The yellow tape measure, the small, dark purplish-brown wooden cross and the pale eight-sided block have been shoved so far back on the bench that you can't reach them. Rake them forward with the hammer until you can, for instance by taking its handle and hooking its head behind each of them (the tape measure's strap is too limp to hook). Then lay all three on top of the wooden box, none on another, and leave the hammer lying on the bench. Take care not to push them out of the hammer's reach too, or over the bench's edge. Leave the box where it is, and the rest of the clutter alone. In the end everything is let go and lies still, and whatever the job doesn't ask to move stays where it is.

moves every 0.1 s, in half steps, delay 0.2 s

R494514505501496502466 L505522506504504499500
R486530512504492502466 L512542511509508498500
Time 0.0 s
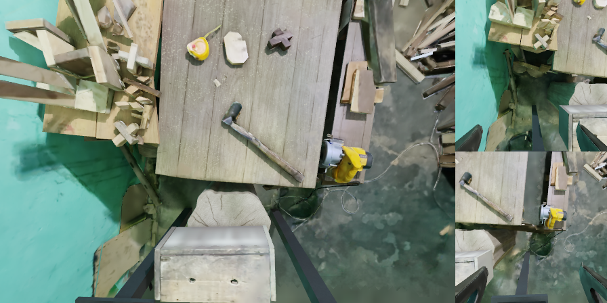C594 R580553195501590544600499499092 L407551196499588548600501501092

R476548518508486503483 L519560513512512498500
R466554519512480508500 L526562512517516496500
R456554516515476508500 L532564512519518494500
R452556517513474510500 L536568511517520496500
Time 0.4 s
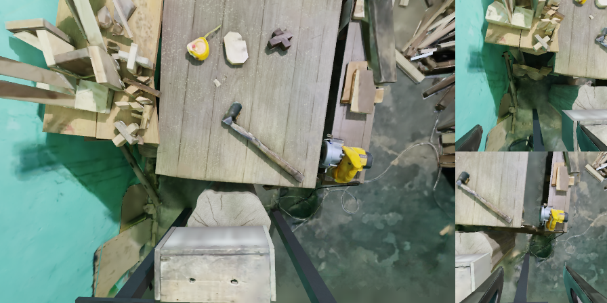C594 R580561199499589546600500501058 L408561199500585553600501498092

R450558519513472510500 L537568513516520494500
R449560520513472510500 L537568513516520494500
R449560520513472510500 L536568514518520493500
R449558520515472511500 L536568514519522494500
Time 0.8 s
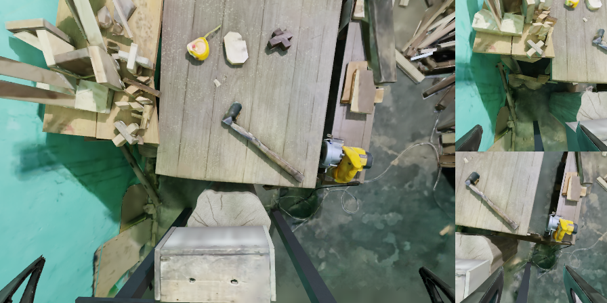C594 R574574204491585551599503512058 L411575203505580560600500490092

R450558519515472511500 L537568513519522494500
R449558517513470510500 L537568513516522494500
R447560519512470511500 L537568513516522494500
R449564520512470511500 L537568516516522494500
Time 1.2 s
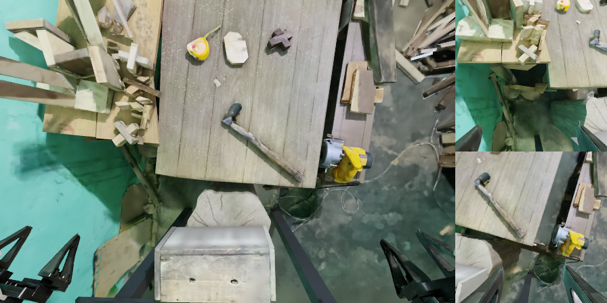C594 R570584208483581556597505522058 L414587206511574566599501483092

R449572520509470511500 L539576514513522494500
R449574517506470510500 L537582513512522492500
R449572517506470510500 L536576509510522494500
R449570517509472511500 L535568507508520494500
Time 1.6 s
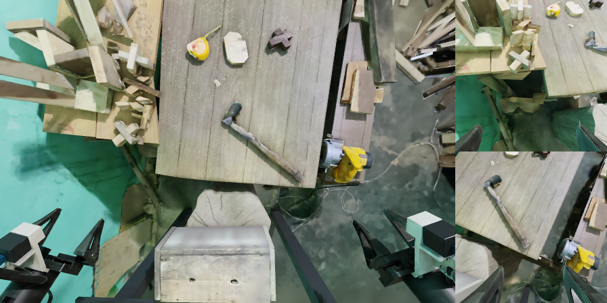C594 R564595213474576560594506534058 L418599209517566573597502475092

R448570516509470511500 L528540502505516496500
R446572514508470512500 L523518499502512496500
R446574514508470512500 L517498501503508497500
R448572513509470511500 L514494504505508496500
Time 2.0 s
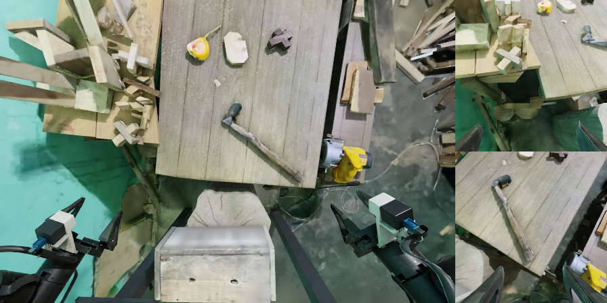C594 R558608219463570561588506547058 L421611210523563574595502469092

R448572513508470509500 L513494502503506497500
R448572513508470509500 L511496501503506497500
R448572513509470511500 L508496501
R449572512508470512500 L506496500
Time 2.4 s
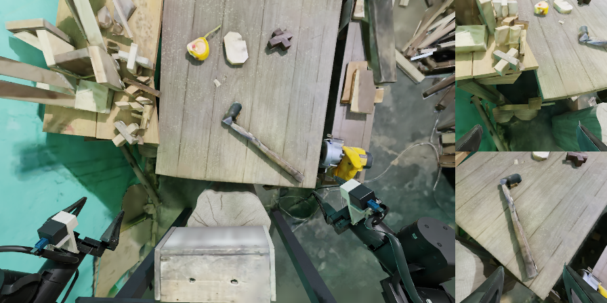C594 R552621224453565560582505557058 L422610211525562574594501467092

R448570510508470512500 L503498500
R450562516509472511500
R460532518511476509500
R464520523512478508500
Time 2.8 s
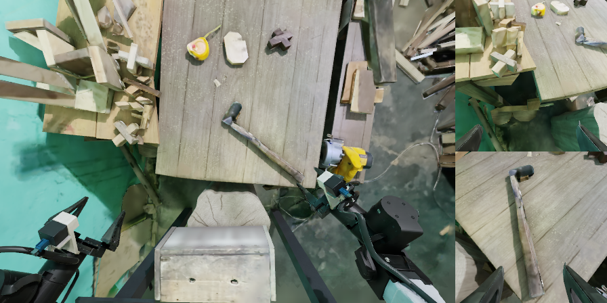C594 R547634225445561557575507565058 L422610211527561574594501466092

R467514526514480507500
R468518524514482507500
R470516517511484507500
R476508515508486506500
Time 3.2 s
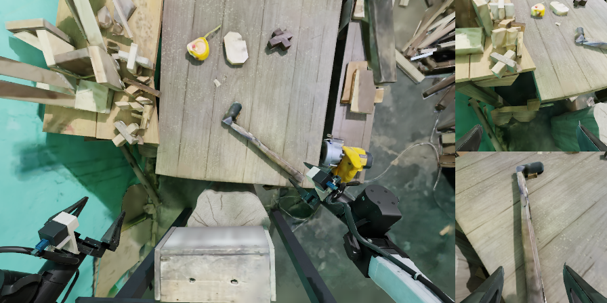C594 R544640228439558554570506571058 L422610211527561574594501465092

R476502515507486505500
R477502517510488505500
R477504517510488505500
R478508511507488505500
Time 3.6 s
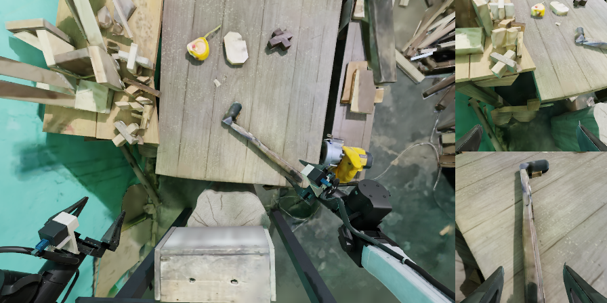C594 R542643229437556553567506574058 L422610211527561574594501465092

R479506513507488505500
R479502515510488505500
R482498513508490503500
R484494509505490503500
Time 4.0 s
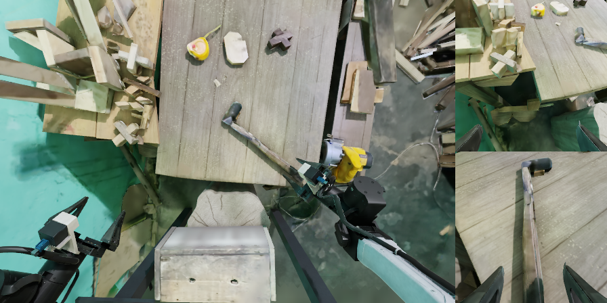C594 R541646230435555552565506575058 L422610211527561574594501465092

R484490509505492503500
R485490507505492503500
R485492507505492503500
R485492507505492503500
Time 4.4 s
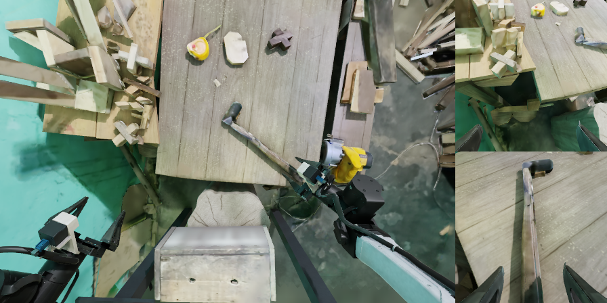C594 R541646230434554552565505576058 L422610211527561574594501465092

R488494505503494503500
R493498501
hold
hold
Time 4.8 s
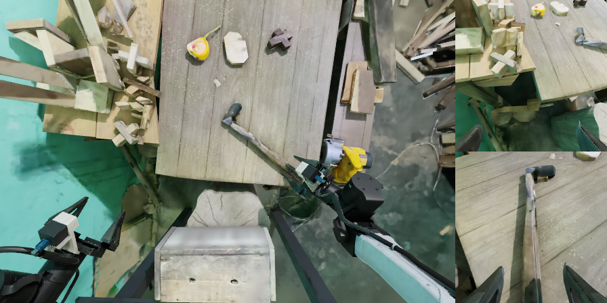C594 R539645231432552551562504578058 L422610211527561574594501465092

hold
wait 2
R496516501503500500500
R490530503
R492528499
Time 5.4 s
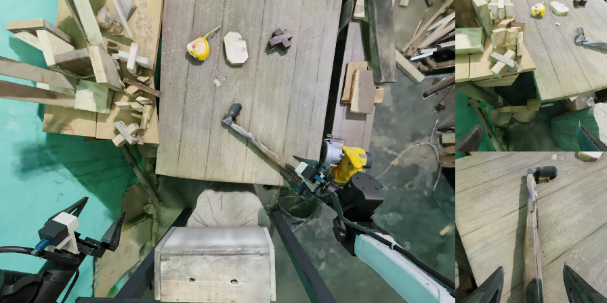C594 R539646231432552551562504579058 L422610211527561574594501465092

R494524500
R500518506
R501522507
R501520504500504500500
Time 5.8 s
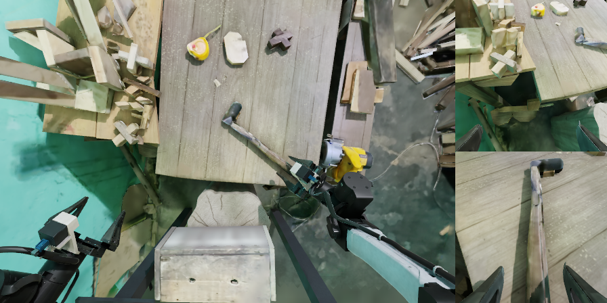C594 R537650231431552550560503580058 L422610211527561574594501465092

R502516506
R502514506
R502514506
R504516505
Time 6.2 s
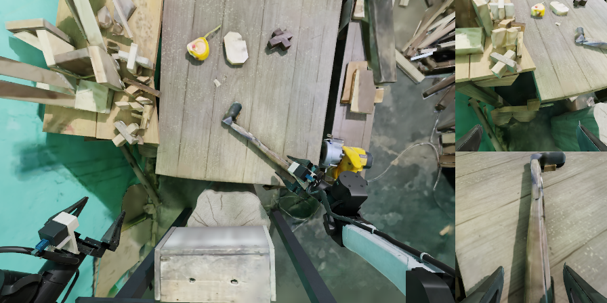C594 R537654231431551551560503580058 L422610211527561574594501465092

R504512505
R505506506
R505502506
R504502505
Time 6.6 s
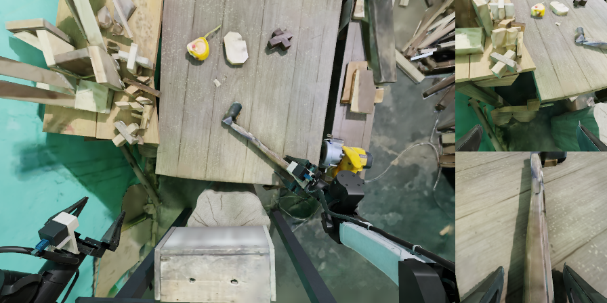C594 R536656231431551550560503580058 L422610211527561574594501465092

R505502503
R505502503
R504504502
R504502502
R504504502
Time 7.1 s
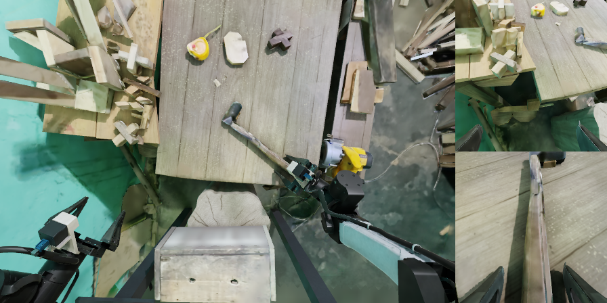C594 R536656231431551551561503580058 L422610211527561574594501465092

R503504500
R503504500
R503502500
R503502500
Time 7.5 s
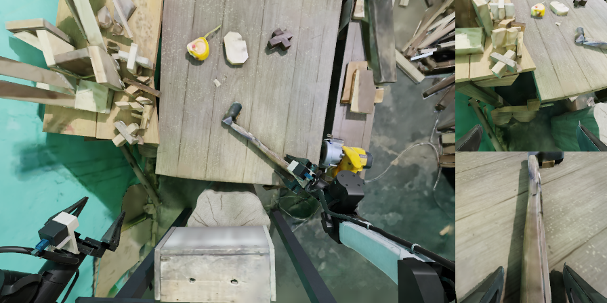C594 R537656232431551552561503579058 L422610211527561574594501466092

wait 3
R502502499502500499460
R502502499502500499460
R498502494498498501462
R499504493496500501475
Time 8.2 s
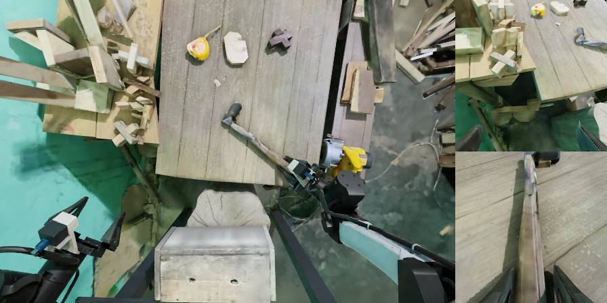C594 R537656232432551553562501579026 L422610211527561574594501466092

R499504493497500503475
R499504493497500503475
R501492492
R499480490496500501490
R499460493498500501490
R502436499
R500414503
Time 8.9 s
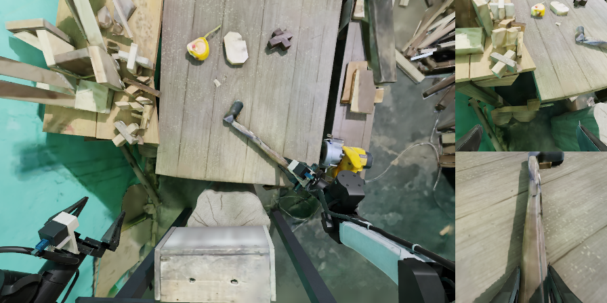C594 R537656232432551553562502578026 L422610211527561574594501466092

R498396510507500499490
R496390517511498501490
R495384525516496500490
R490398532521494503490
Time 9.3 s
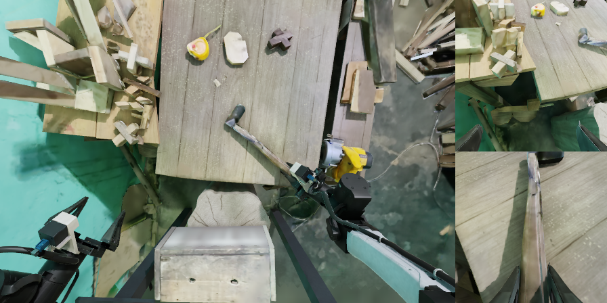C594 R538652228435558549564508577026 L422610211527561574594501466092

R487408534525494505490
R485416534528492508490
R483416533526490509490
R483418533526490509490
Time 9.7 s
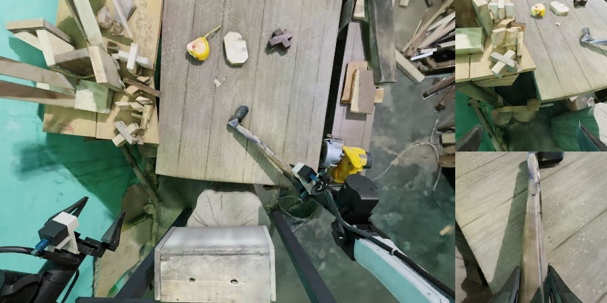C594 R539649228438562548566509575026 L422610211527561574594501466092

R483416533526490509490
R483420530526490509490
R482430526523492509490
R485450516515492508490
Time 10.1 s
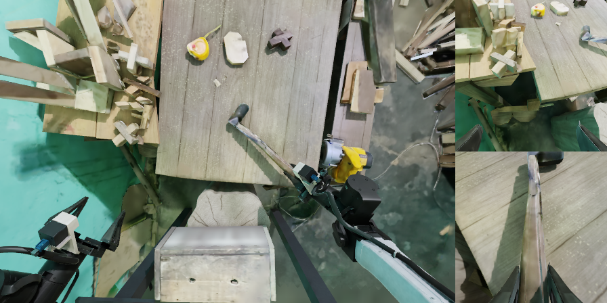C594 R539645230437559550566505575026 L422610211527561574594501466092

R488476502505494506490
R493496498
hold
hold
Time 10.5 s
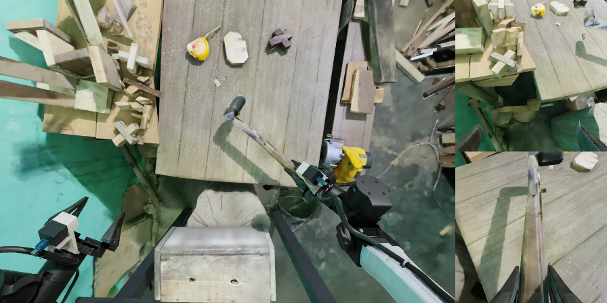C594 R537638232433553552563502578026 L422610211527561574594501466092

R503504500
R503504500
R503504500
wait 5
R494502521499510498490
R487502540497520500490
R479502565497532500490
R477502588498542501490
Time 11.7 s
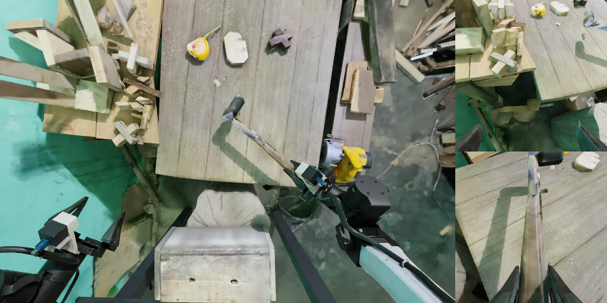C594 R537638232434554552564503577026 L422610211527561574594501466092

R482508596496550501490
R488518597493554501490
R494520597493558501490
R496516600494560500490
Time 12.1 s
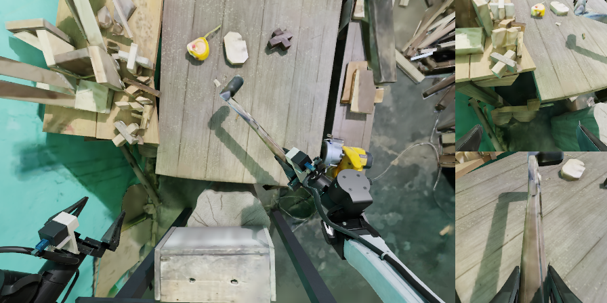C594 R530636242441553561573503568026 L422610211527561574594501466092

R499510603497560500490
R500506605499562498490
R501504607500562497490
R503504605502564496490
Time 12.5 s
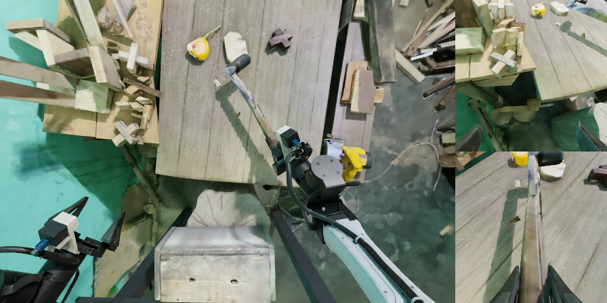C594 R524638254454556569586507551026 L422610211527561574594501466092

R504500607505564496490
R507496604507564496490
R518492582509554495490
R521488574509550495490
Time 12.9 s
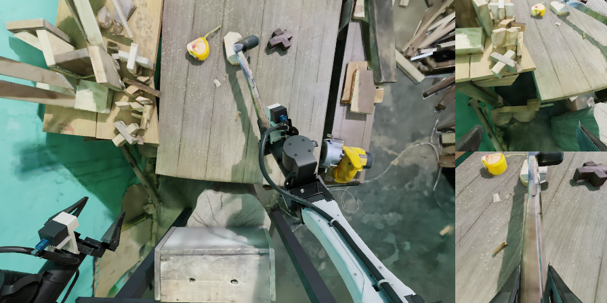C594 R519641267469559574594509532026 L422610211527561574594501466092

R524488571509548495490
R521490571510548494490
R521488561512542492490
R520486554512538492490
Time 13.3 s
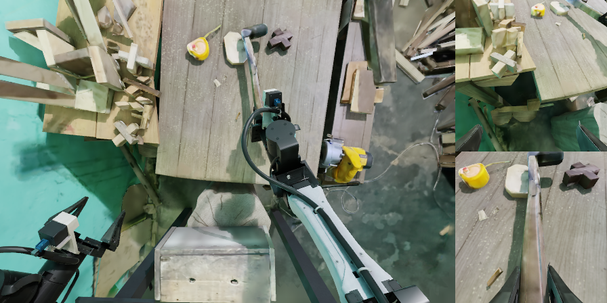C594 R517641275481561577598510517026 L422610211527561574594501466092

R522486550512536492490
R523486546513534491490
R526484543513534491490
R527486540512532490490
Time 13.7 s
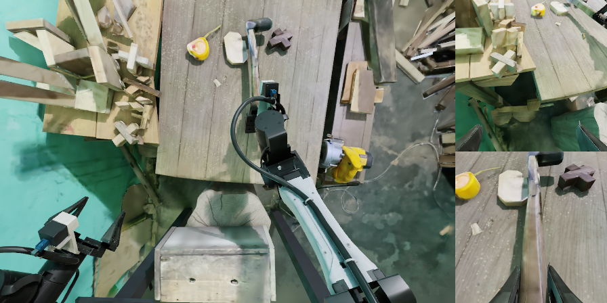C594 R515642280487562578599511508026 L422610211527561574594501466092

R525484542512532490490
R525484539512530490490
R529482533513528491490
R532482528513526491490
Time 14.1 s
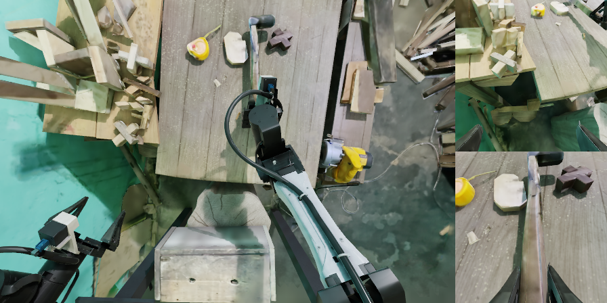C594 R514642283492562578599511502026 L422610211527561574594501466092

R532484525514524488490
R532484525514524488490
R531484524514522488490
R531484524514522488490
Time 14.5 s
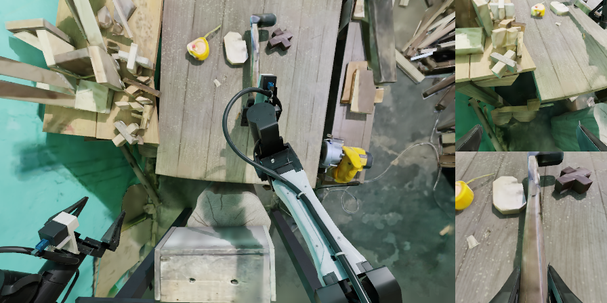C594 R514642284492562578599511501026 L422610211527561574594501466092

R530484519512520490490
R529486515509518489490
R525488510506516492490
R522492507505512493490
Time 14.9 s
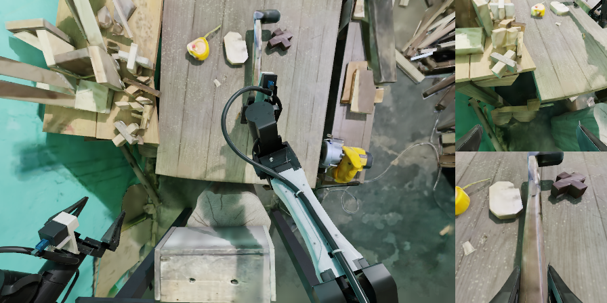C594 R515641285496560580600509498026 L422610211527561574594501466092

R517498504503510495490
R511502501502506496490
R507502499
hold
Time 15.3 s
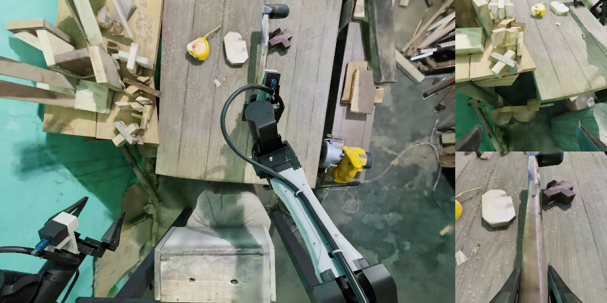C594 R517640287502558582599507493026 L422610211527561574594501466092

hold
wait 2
R500510500493498501490
R498520501487498500490
R500530503483498501490
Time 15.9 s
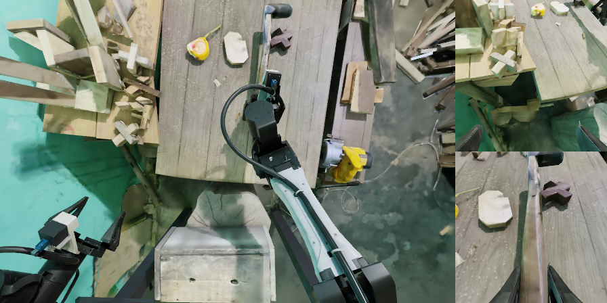C594 R518640287504557582599506491026 L422610211527561574594501466092

R500540500479496503490
R501534502483496504490
R500522506488496508490
R499510508495498507490
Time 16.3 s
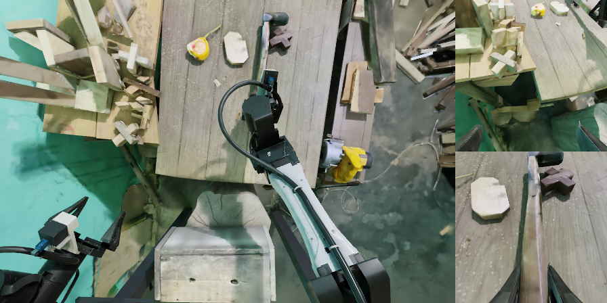C594 R517644286504565576600503491026 L422610211527561574594501466092

R501502507498500507490
R507506496497504505490
R512508487497508505490
R515508477495512504490
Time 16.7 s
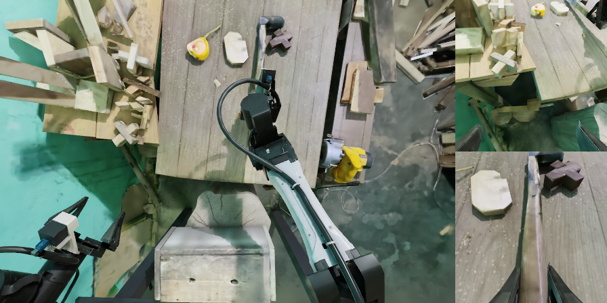C594 R516646287503566575600505492026 L422610211527561574594501466092

R521510469496516501490
R524502461494524500490
R522498452493530501490
R517492443491534502490
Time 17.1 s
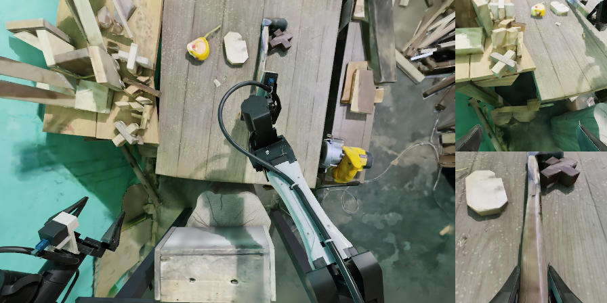C594 R517647286505565576599507487026 L422610211527561574594501466092

R513488439491538502490
R511486433493540504490
R510486428495540504490
R510486423495540504490
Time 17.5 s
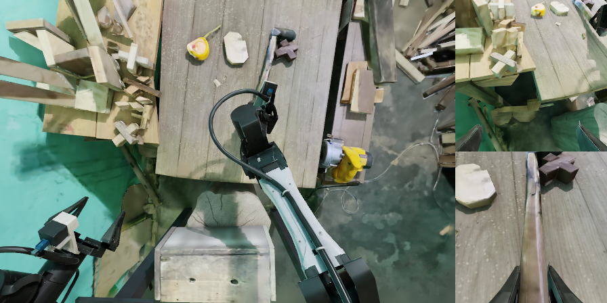C594 R517648279516567573596506474026 L422610211527561574594501466092

R511484420497540503490
R508482417500536503490
R508482414500534503490
R510480410500530503490
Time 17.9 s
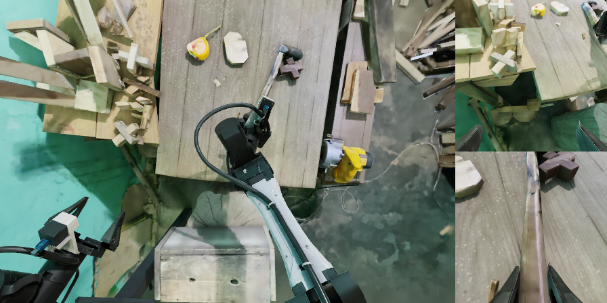C594 R515649269526569568591506459026 L422610211527561574594501466092

R510480407501526502490
R515480406500522500490
R517482406500518497490
R524482411499514496490
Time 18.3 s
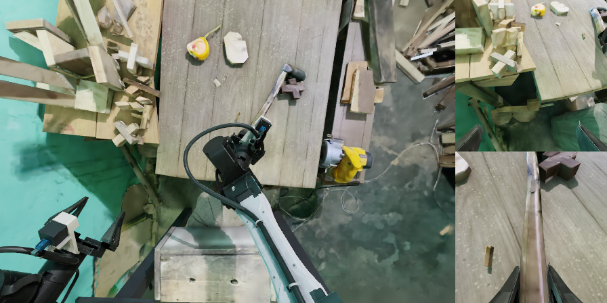C594 R512649257531570565586509449026 L422610211527561574594501466092

R528484416498512494490
R532484420500510494490
R533484422500510494490
R535484420499508493490
